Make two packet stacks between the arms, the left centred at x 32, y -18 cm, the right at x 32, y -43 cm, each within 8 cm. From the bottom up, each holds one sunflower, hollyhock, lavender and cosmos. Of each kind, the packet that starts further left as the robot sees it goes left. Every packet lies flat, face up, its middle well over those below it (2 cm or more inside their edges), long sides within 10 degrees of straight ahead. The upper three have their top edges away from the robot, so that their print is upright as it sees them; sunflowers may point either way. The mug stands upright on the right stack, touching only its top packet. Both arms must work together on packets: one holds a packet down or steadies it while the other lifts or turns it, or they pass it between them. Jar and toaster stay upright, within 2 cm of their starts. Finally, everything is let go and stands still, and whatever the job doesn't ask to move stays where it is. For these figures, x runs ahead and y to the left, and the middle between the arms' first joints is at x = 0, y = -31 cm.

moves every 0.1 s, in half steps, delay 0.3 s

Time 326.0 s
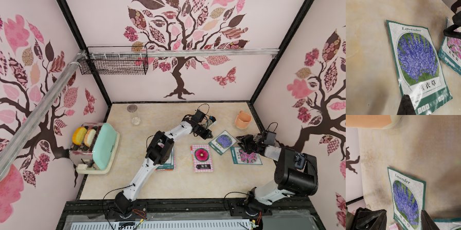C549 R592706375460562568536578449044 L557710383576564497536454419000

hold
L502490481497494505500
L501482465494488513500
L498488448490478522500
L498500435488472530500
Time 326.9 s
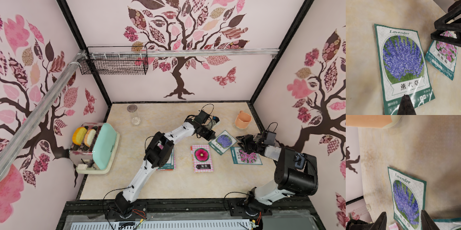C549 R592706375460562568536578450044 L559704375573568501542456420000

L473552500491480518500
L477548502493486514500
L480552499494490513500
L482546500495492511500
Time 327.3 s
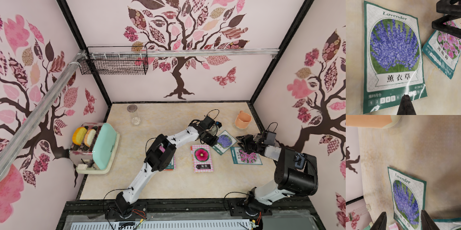C549 R592706375460562568536578450044 L560707369567574504552457426000

L485550499496492509500
L485554499496492509500
L486554498496492509500
L487550500496492509500
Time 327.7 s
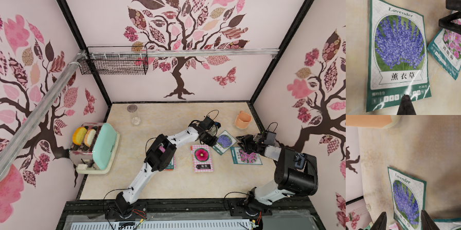C549 R592706375460562568536578450044 L559709369565576505554458427000

L487550500496492509500
L486550502494492508500
L485554499493494510500
L486552498493494510500
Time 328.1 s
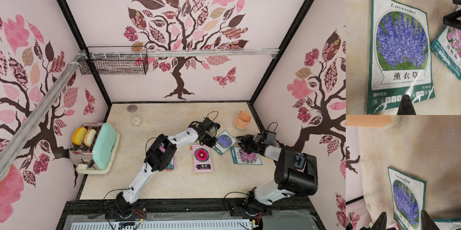C549 R592706375460562568536578450044 L559711369565576505554458427000

L487552496493494510500
L487552496493494510500
L484552497493494510500
L484552497493494510500
L485552495492494512500
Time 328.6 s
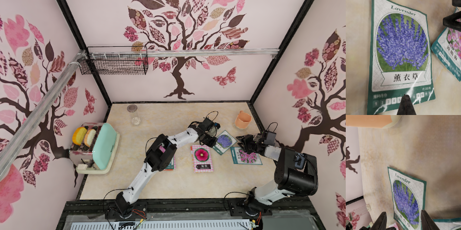C549 R592706375460562568536578450044 L559711370566575506554458427000

L485552495492494512500
L485552495492494512500
L484552497492494512500
L484550497492494512500
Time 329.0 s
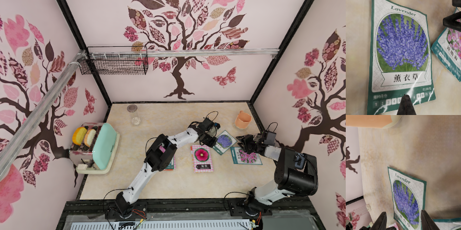C549 R592706375460562568536578450044 L559711370566575506554458427000

L484552497492494512500
L484552497492494512500
L484552497492494512500
L500500500500500500500
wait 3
L496508500498498504500
L492516498496496505500
L490520497495496506500
L488524497492494507500
L487528496491494509500
L487530496491494509500
L487530496493494510500
L488530497494496508500
L487530498494496508500
L487530498493494510500
L487532498493494510500
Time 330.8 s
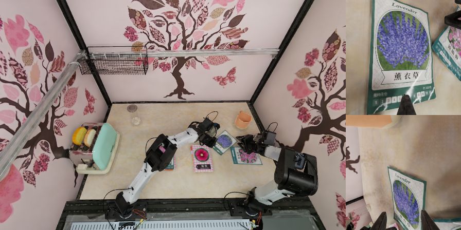C549 R592706375460562568536578450044 L559711369565576505555458428000

L487532498494494508500
L489532499494496508500
L489532499495496506500
L489534499495496506500
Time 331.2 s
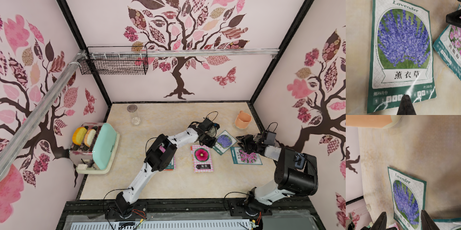C549 R592706375460562568536578450044 L558712369565576505556458428000

L489536499495496506500
L489538499495496506500
L489540499495496506500
L489542499494496508500
L490544497494496508500
L489546499494496508500
L489548499494496508500
L489548499494496508500
L490548497494496508500
L489548499494496508500
L490548497494496508500
L490548497494496508500
L487548498494496508500
L487548498494496508500
L488550497494496508500
L488550497494496508500
L488550497494496508500
L488550497494496508500
L488548497494496508500
L487550496493496510500
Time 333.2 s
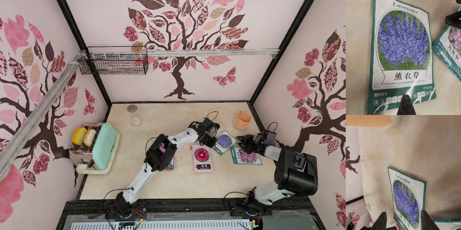C549 R592706375460562568536578450044 L559712369565576506555458428000

L500500500500500500500
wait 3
L496510498496498503500
L495514497495496506500
L492520498493494510500
L492520498493494510500
L487530498493496510500
L484544497493496510500
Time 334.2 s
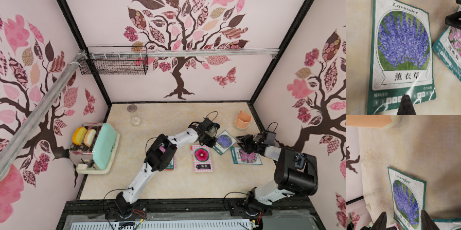C549 R592706375460562568536578450044 L559711369565576506555458428000

L485548495493496510500
L487546494493496510500
L487546494493496510500
L487546496493496510500
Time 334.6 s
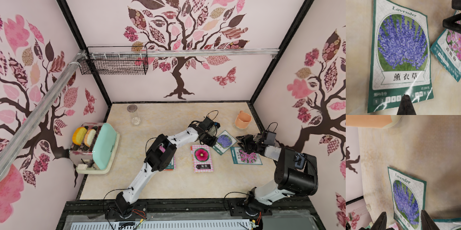C549 R592706375460562568536578450044 L559710370565576506556458429000

L487546496494496508500
L487546496494496508500
L487546496493496510500
L488542497494496508500
L488540497494496508500
L488540497494496508500
L490540497494496508500
L490540497494496508500
L488540497494496508500
L488540497494496508500
L488540497494496508500
L490540497494496508500
L488540497494496508500
L490538497496498509500
L490538497496498509500
L490538497496498509500
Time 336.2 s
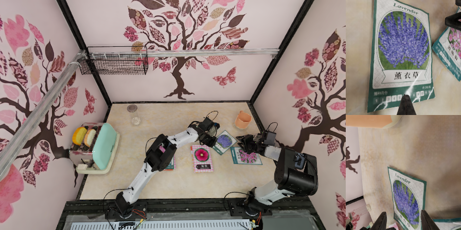C549 R592706375460562568536578450044 L558711369565576506556457429000

L490538497494498508500
L491538496494498508500
L491538496495498506500
L491536496495498506500
L491536496495498506500
L491536496495498506500
L491536496495498506500
L491536496495498506500
L492532498497498507500
L494524499
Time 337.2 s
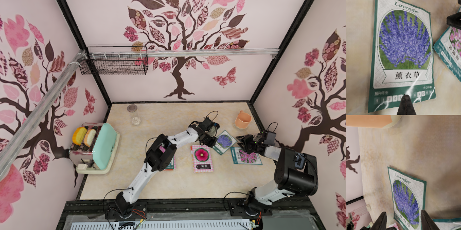C549 R592706375460562568536578450044 L558711369564576506557458429000

L496512500
hold
hold
hold
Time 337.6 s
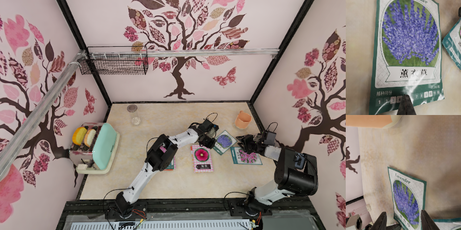C549 R592706375460562568536578450044 L557715369562578505558458430000

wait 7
L497504496
L495510496
L497508496
L496510498
L493516497
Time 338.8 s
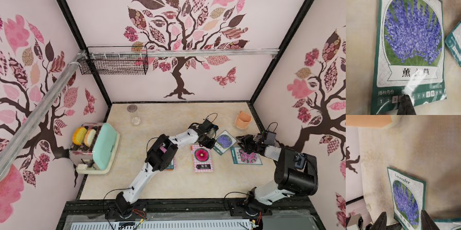C549 R592706375460562568536578450044 L557716369562579505559458431000

L494516495
L492518494
L490518493
L489518495
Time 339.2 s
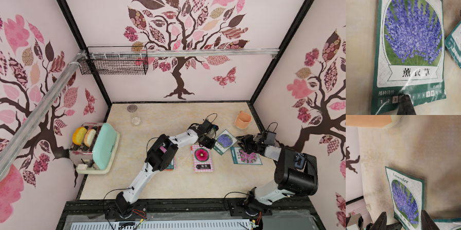C549 R592706375460562568536578450044 L558716369563577506558458430000

L488518492496500505500
L488518492496500505500
L488518492496500505500
L488518492495500506500
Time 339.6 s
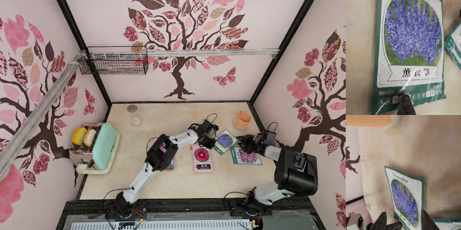C549 R592706375460562568536578450044 L558716369564577506557458430000

L486518491495500506500
L486518491495500506500
L487518489495500506500
L486518491495500506500
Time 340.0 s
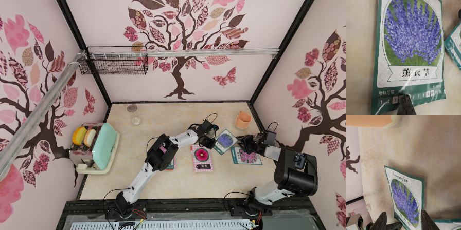C549 R592706375460562568536578450044 L558716370564576506557458430000

L486518491495500506500
L486518491495500506500
L486518491495500506500
R505504504494494499500 L486518491495500506500
R510510507487488498500 L487516489495500506500
R513512511482484496500 L488514492495500506500
R513516504480482495500 L488510492495498506500
R502524496474486490500 L488510492495498506500
R495532491468490487500 L488510492495500506500
R493530488473496487500 L488510492497500507500
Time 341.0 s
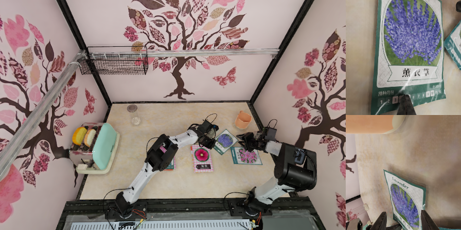C549 R594706379458566563540575448044 L558716370565576506557458430000

R493532488476498486500 L488510492497500507500
R494532488477500487500 L488510492495498506500
R499528493480500486500 L488510492495500506500
R500524496486500489500 L488510492495500506500
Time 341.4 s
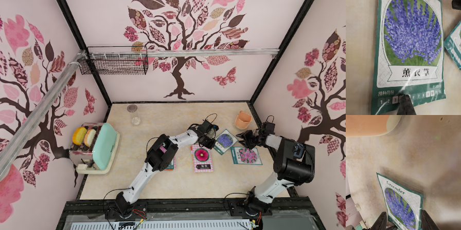C549 R594709380459574554546568442044 L558716370565576506557458430000

R500522496490500493500 L488510492495500506500
R501522494494500495500 L488510492495500506500
R500520496495500497500 L488510492495500506500
R500514496 L490510493495500506500
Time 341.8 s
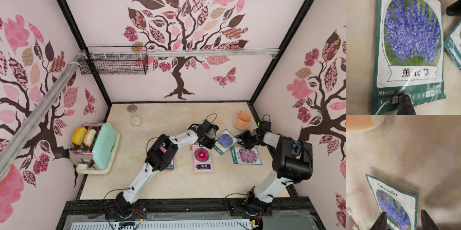C549 R593712379462579548549561438044 L558716370565576506557458430000

R499512497 L490510493495498506500
R499510497 L490510493495498506500
R499508497 L488510492495500506500
R499508497 L490510493497500507500
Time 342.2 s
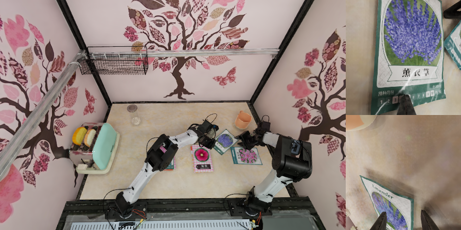C549 R594713379462580546549560437044 L558716370565576506557458430000

R499508497 L490510493497500507500
R499508497 L490510493495500506500
R501508498 L490510493495500506500
R499508497 L490510493495500506500
R499506497 L488510492495498506500
R498504499 L490510493495498506500
R498504499 L490510493495500506500
R498504499 L490510493497500505500
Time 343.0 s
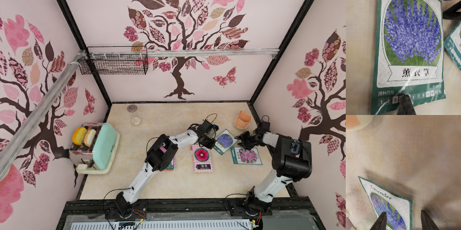C549 R594714379463581546549559436044 L558716370565576506557458430000

R500504500 L490510493497500505500
R501504498 L490510493496500505500
R501504498 L490510493496500505500
R500504500 L490510493496500505500
R500504500 L490510493496500505500
R500504500 L490510493496498505500
R501504498 L490510493496500505500
R494502504 L490510493497500505500
R487502509 L490510493497500505500
R484502515 L492510494497498505500
R485502517 L492510494497500505500
R488502516 L492510494497500505500
R490500515 L492510494496500505500
R490498515 L492510494497500505500
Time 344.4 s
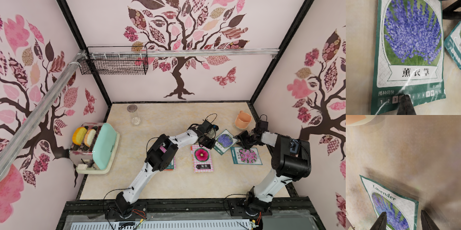C549 R592714380463581546551559437044 L558716369564576506557457430000

R490498515 L492510494497500505500
R489492513 L492510494
R490486511 L494510495
R490480511 L494510495
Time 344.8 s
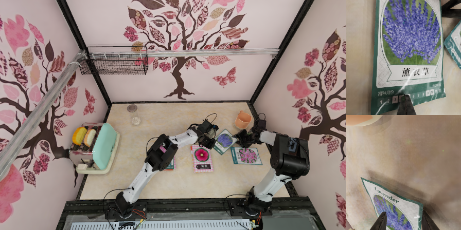C549 R591714382464581545551558437044 L558716369564577506557457430000

R490474511 L494510495
R491476509 L495510496
R492480507 L495510496
R493482505 L495510496
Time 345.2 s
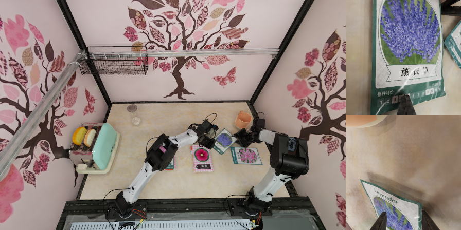C549 R590714383465582545552557436044 L557716369564577506557457430000

R493484505 L495510496
R493484505 L495510496
R493486505 L495510496
R493486505 L495510496
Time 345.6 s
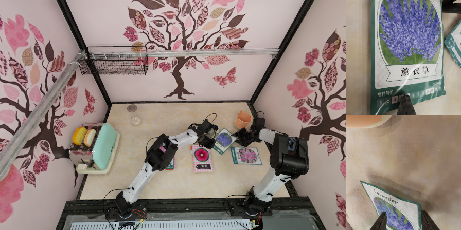C549 R590713383465582544551557436044 L557716369564577506558457430000

R494486504 L495510496
R494486504 L497510496
R494486504 L498510495
R494486504 L495510496
R493486505 L498510495
R494486504 L498510495
R494486504 L498508495
R494488504 L498510495
R494488504 L498510495
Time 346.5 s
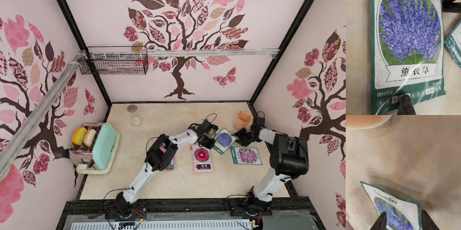C549 R590713384465582544551557435044 L557716369564577505558457430000

R494488504 L498510495
R494482508512498508500 L498508495
R495476511520498514500 L498510495
R493470510528498520500 L497508496
R495466506534498525500 L497510496
R494466504537496529500 L497510496
R495464506541496531500 L497510496
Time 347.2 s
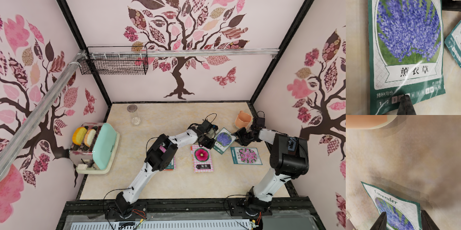C549 R589712384463580547550560437044 L557716369563577505558457430000

R495464506543496530500 L498510495
R494462508544496528500 L500510496
R493460510544496528500 L500510496
R495460511547496527495 L499508497
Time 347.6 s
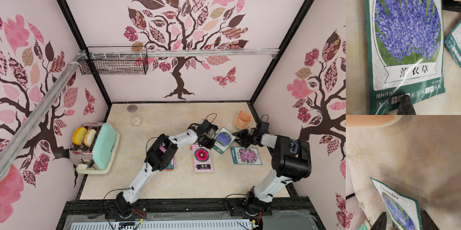C549 R589710384454568556541573445044 L557716369563577505558457430000

R494462513545496526494 L499510497
R492470512543496525495 L499510497
R491478514534496521500 L499510497
R492482512530496517500 L499510497
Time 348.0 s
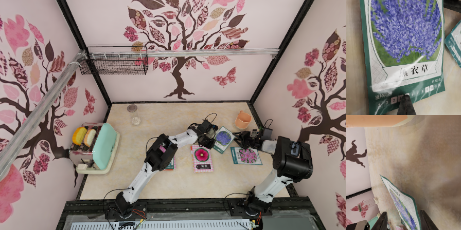C549 R589707384447552567530586458041 L557716369563577505558457430000

R492484512522496510500 L499510497
R491488509517496506500 L499510497
R495492506513498502500 L498510499
R495496502509498500500 L498510499
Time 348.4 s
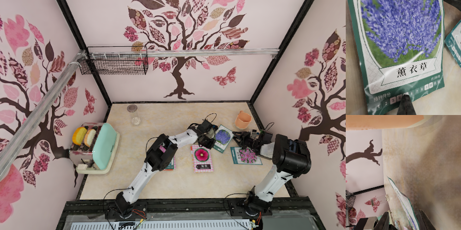C549 R588706386443537573521593469038 L557716369563577505558457431000

R496498498506498501500 L501510498
L501510498
R500502496 L501508498
R500504496 L500508500
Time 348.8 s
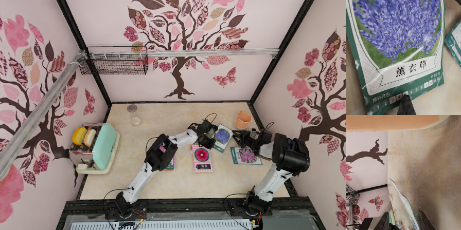C549 R587704388442533574519594473038 L557716369563577505558457431000

R500504496 L500508500
R500504496 L500508500
R500504496 L502508501
R500504496 L502508501
R500504496 L502508501
R500504496 L502508501
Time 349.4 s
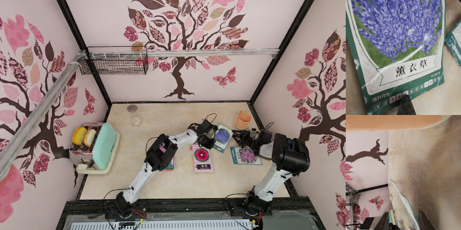C549 R587704388441533574519595474038 L557716369563578505558457431000

R500504496 L502508501
R500504496 L502508501
R500506496 L502508501
R500504496 L501506503
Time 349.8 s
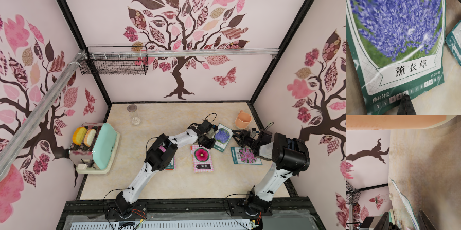C549 R587703388441531574520595476038 L556716369563578505558457431000

R501504498 L499508502
R501504498 L501506503
R501504498 L502508501
R494506495 L502508501
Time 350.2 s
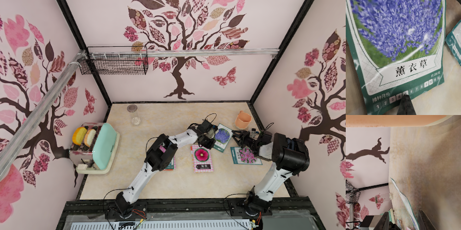C549 R586704387441531574519595476038 L556717369563578505558457431000

R486508491 L501508503
R477510487 L499508502
R475508488 L501508503
R482502496 L502508501
R489498499502506496500 L501508503
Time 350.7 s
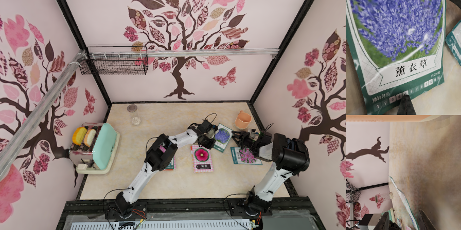C549 R585704386440531574519595476038 L556717369563578505558457431000

R492496503503506495500 L501506503
R488498501503506495500 L501506503
R492496503503506495500 L501508503
R494494504503506495500 L499508502
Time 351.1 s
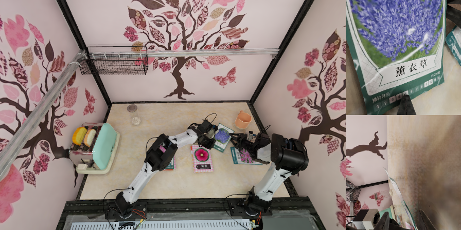C549 R582706383439531573518595475038 L556716369563578505558457431000

R492494503504506495500 L501508503
R490494502504506495500 L501508503
R494492504504504495500 L501506503
R497490505502504496500 L501508503
